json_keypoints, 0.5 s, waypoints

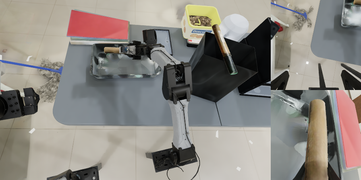R 622 -111 47, 52 62 -59, 80 -12 58, 32. L 269 279 318, 49 2 -87, 0 -100 -3, 95. Camera 75 13 724, 38 -17 -91, -21 -97 9
{"right": {"points": [559.3, -184.8, 117.5, 601.0, -107.6, 31.6, 642.8, -113.9, 61.9]}, "left": {"points": [210.4, 276.2, 422.5, 269.4, 221.7, 316.6, 269.3, 336.2, 319.5]}}

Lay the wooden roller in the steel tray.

{"right": {"points": [555.7, -181.6, 106.4, 607.0, -105.1, 28.9, 623.4, -107.4, 40.1]}}
